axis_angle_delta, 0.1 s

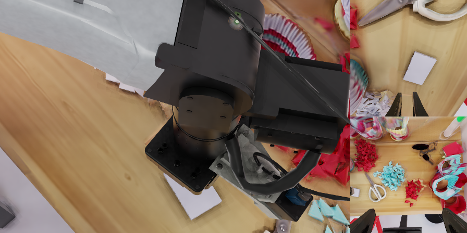R 270 -357 300, 44 0 -90, -3 -100 -1, 92. L 261 -43 67, 3 -2 -100, -99 -14 -3, 17. Camera 118 -131 620, 26 24 -94, 73 -69 3

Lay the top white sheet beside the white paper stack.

right position: 0.0 0.0 0.0
left position: -1.2 -1.2 -2.9; rotation: 0.24 0.27 -0.93 7.8; gripper: 1.6
